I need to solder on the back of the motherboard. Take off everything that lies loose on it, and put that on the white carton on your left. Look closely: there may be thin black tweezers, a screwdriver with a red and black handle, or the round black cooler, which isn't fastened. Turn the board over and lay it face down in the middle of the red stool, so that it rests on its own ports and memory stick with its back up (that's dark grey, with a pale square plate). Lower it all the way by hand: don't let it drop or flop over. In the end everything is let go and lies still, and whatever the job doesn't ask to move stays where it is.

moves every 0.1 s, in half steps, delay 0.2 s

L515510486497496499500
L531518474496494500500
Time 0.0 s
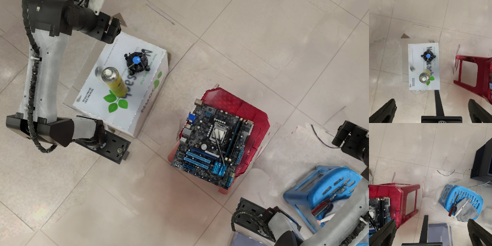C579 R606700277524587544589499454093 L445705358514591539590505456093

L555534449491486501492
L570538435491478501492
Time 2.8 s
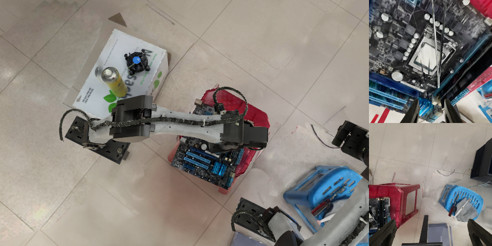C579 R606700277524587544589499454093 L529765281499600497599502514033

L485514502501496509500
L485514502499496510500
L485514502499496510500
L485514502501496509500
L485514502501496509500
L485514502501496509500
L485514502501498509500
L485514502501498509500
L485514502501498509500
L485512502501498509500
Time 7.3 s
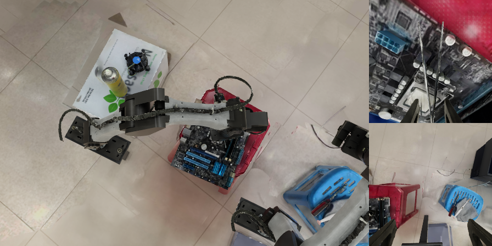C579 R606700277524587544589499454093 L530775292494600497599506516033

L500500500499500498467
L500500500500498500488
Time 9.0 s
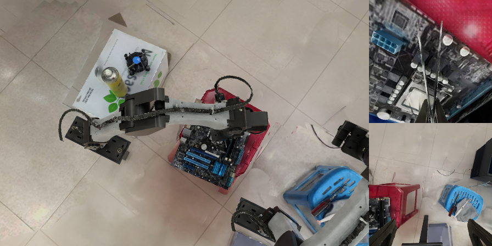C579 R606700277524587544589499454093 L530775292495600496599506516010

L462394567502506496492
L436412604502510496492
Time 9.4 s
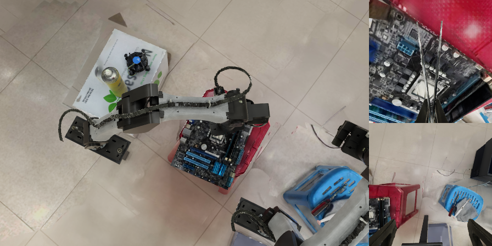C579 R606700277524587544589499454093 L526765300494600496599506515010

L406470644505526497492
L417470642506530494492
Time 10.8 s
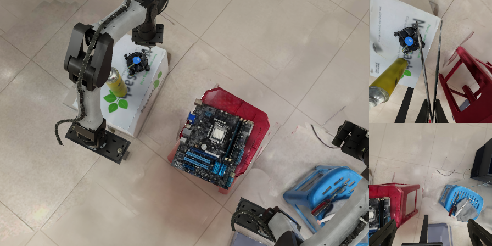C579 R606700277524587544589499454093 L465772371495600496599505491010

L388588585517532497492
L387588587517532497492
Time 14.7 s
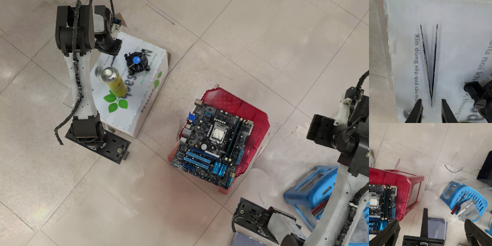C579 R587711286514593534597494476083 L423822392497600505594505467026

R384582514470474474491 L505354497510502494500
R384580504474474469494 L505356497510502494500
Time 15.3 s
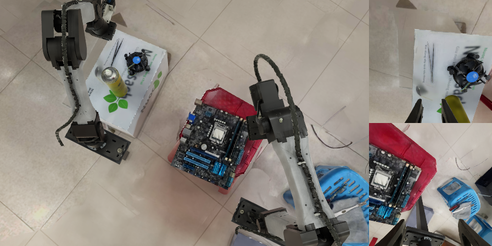C579 R555729288521596517597477511067 L424794394500599515594505467026

R402560439506458449493 L499376491510498494500
R409554434513456449500 L498388494510500494500
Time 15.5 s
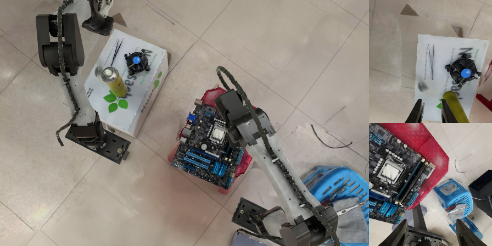C579 R540737283530594518589466529060 L424783394501598520594505467026

R423546426521454451500 L499418498507500496500
R427540425528452454500 L498438501506500498500
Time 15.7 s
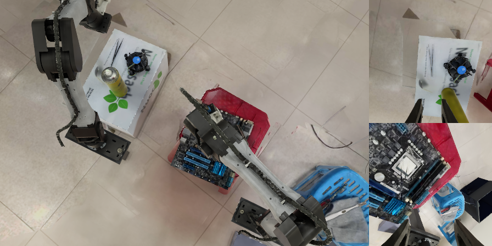C579 R530743276537590524579456543057 L424777394502598521594505467026

R439534422534450457500 L498452501506500498500
R447528423538448462500 L499454503506498498500
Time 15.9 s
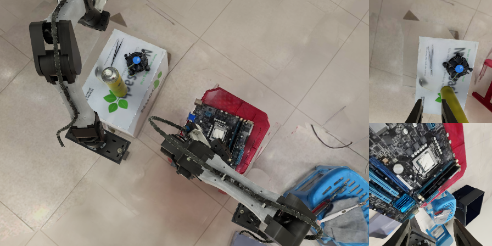C579 R522747268541584535566446553057 L424775393503598521594504467026

R457524423544448468500 L499454506509498499500
R459520424547446473500 L498454508509498499500
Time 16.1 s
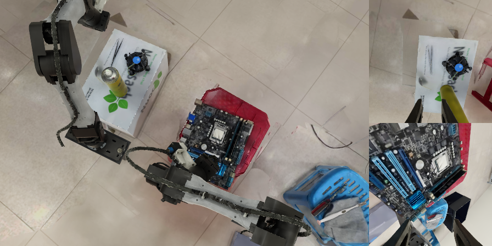C579 R515751259541578548551437559057 L424775393503598520594504467026

R471530443550456474500 L498454508509498499500
R480542461551466475500 L498454508509498499500
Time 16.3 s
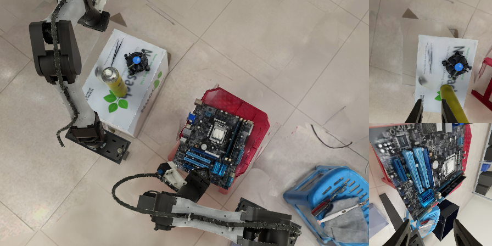C579 R511754251537570561536429560057 L424775393503598520594504467026

R494562490553482476500 L498454508509498499500
R503574508555492479500 L498454508509498499500
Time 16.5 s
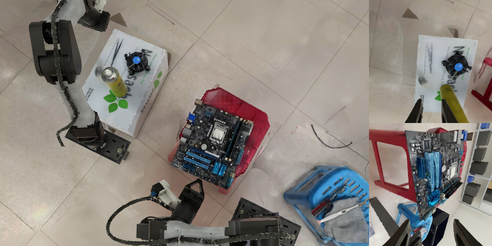C579 R508759244532561572524421556057 L424775393503598520594504467026

R505564516551496484500 L498454508509498499500
R505548516545496488500 L499458510509500499500
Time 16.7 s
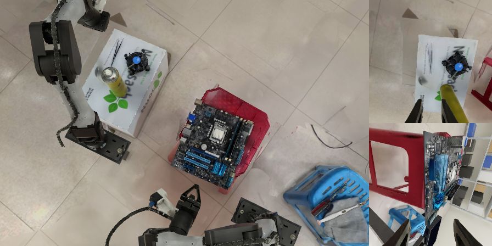C579 R508767243534550579517414547057 L424774392503598520594504467026

R499514513531496497500 L498468508508500497500
R492492510522494501500 L498486504
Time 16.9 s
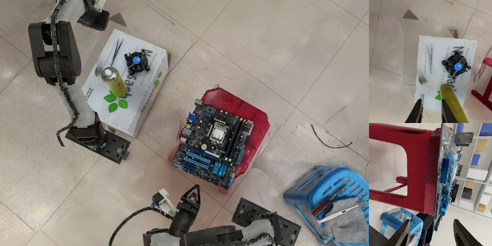C579 R510774245537540584513408538057 L424771393503597522594505467026

R496478509513496499500
R498478508510496494500
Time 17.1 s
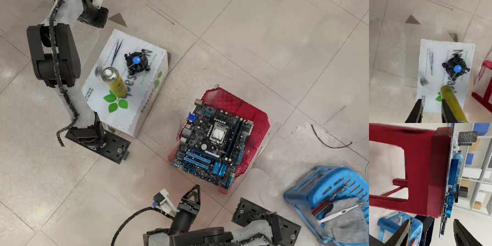C579 R509776245536537585515407534057 L424769394504597524594505467026

R502480506509496492500
R503480508508494490500
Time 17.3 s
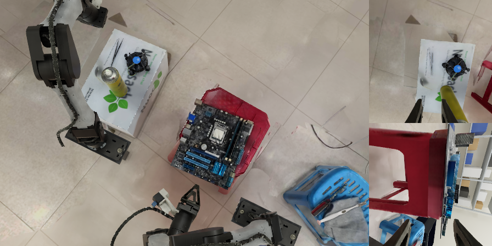C579 R509776245536537586517407533057 L424769394504597524594504467026

R504480507507494489500
R504480507507494489500
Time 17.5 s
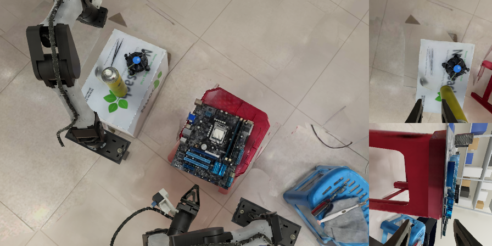C579 R509776245536537586517407533057 L424769394504597524594504467026

R504480507507496489500
R504480507507496489500
R504480507507494489500
R504480507507494489500
R504480507507496489500
R504480507507496489500
R504480507507494489500
R504480507507494489500
R504480507507496489500
R504480507507496489500
R504480507507496489500
R504480507507496489500
R504480507507496489500
R506480506507496489500
R508484505505496490500
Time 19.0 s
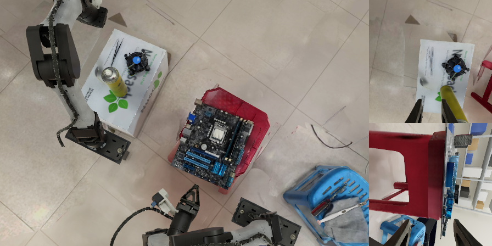C579 R508775245535536586517407532057 L424769394504597524594504467026

R507490503504498491500
R507494503503498493500
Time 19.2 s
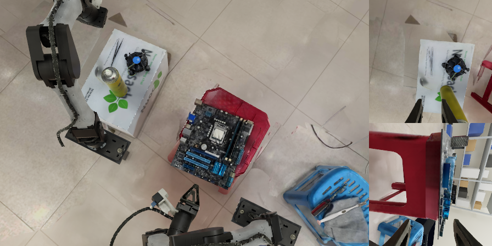C579 R508774246535534587515406531057 L424769394504597524594504467026

R506494501503498493500
R506496501503500493500
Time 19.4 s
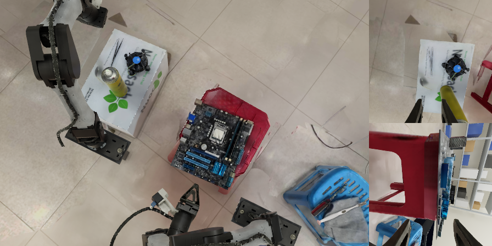C579 R508774246535534587515406531057 L424769394504597524594504467026

R507496500501500494500
R507496500501500494500
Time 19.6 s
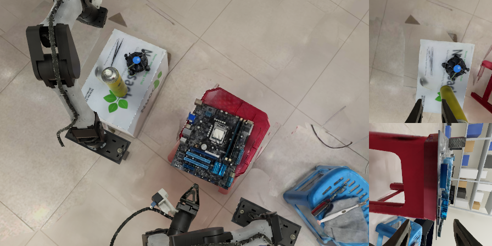C579 R508774246535534588515406530057 L424769394504597524594504467026

R506498501501500494500
R513500520505500492500
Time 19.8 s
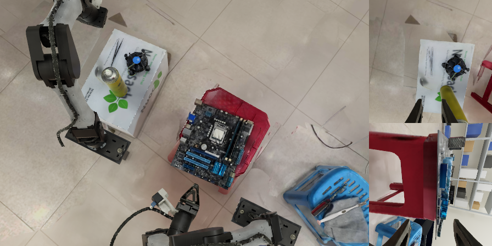C579 R508774246535534588515406530057 L424769394504597524594504467026

R519502538508500490500
R523504547510500489500
R525508551508502490500
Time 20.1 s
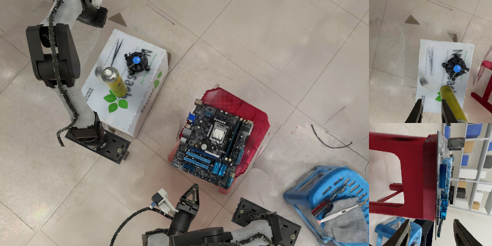C579 R509773247534532588514405529057 L424769394504597524594504467026

R520510544505500492493
R517512539503496493493
